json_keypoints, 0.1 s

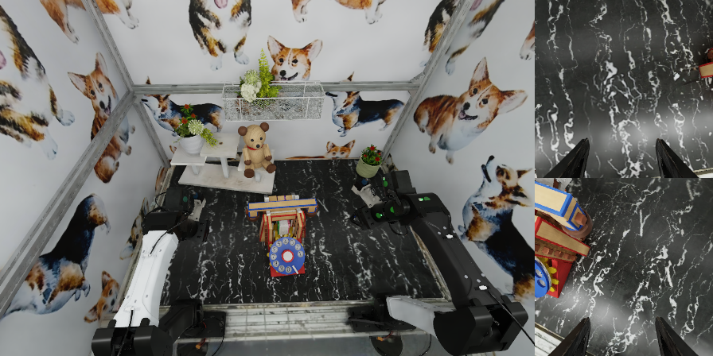R 265 -250 220, 42 25 -87, 44 -90 -5, 60. L 248 295 186, 41 -7 -91, -19 -98 -1, 59. Camera -130 71 884, 65 -2 -76, -3 -100 0
{"right": {"points": [214.8, -280.4, 325.3, 247.0, -214.0, 222.5, 282.1, -285.8, 218.3]}, "left": {"points": [198.5, 302.8, 295.5, 240.3, 255.6, 185.9, 255.4, 333.6, 186.9]}}

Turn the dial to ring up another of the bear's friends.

{"right": {"points": [211.8, -293.1, 310.1, 252.6, -236.4, 204.6, 277.1, -312.9, 203.6]}, "left": {"points": [197.4, 302.4, 294.7, 243.2, 251.5, 188.3, 259.8, 329.8, 188.1]}}
